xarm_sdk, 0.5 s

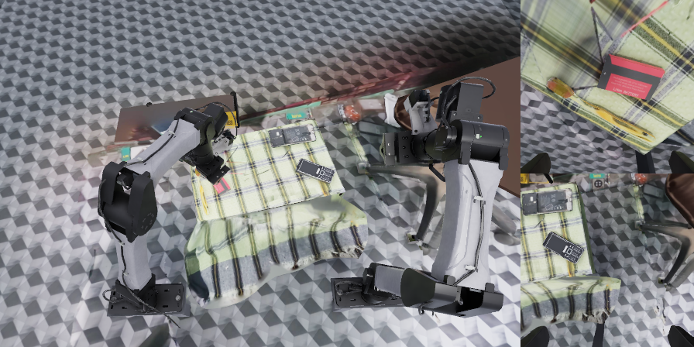R 274 -346 327, 50 2 -87, 3 -100 -1, 92. L 348 149 103, 0 8 -100, -66 -75 -6, 92. Camera -103 -17 950, 46 0 -89, -3 -100 -2
right.set_servo_cartesian([273.5, -346.0, 326.7, -179.6, -29.8, 1.8])
right.set_gripper_position(850)
left.set_servo_cartesian([348.4, 148.8, 103.2, -176.3, 2.9, -41.2])
left.set_gripper_position(850)

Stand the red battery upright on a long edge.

left.set_servo_cartesian([353.9, 122.4, 68.6, -177.4, 9.8, -49.4])
